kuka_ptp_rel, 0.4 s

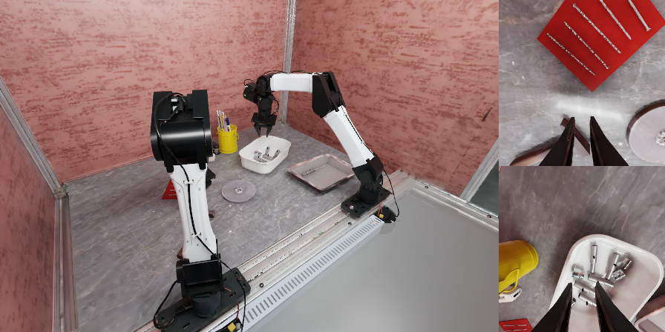R joints 12 134 127 -74 8 59, 484 -220 105, 17 -12 -98, -73 -68 -5, 34. L joints -24 103 65 -43 -11 -35, 329 183 51, 22 10 -97, 20 -98 -5, 23. Camera -270 375 561, 69 -47 -55, -57 -82 0

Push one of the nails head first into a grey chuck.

R: PTP_REL {A1 -0.07, A2 -0.10, A3 -0.40, A4 -0.21, A5 -0.11, A6 -0.16}
R: GRIP(33.1)
L: PTP_REL {A1 -3.83, A2 14.52, A3 17.48, A4 -10.56, A5 -10.10, A6 -32.93}
L: GRIP(18.8)
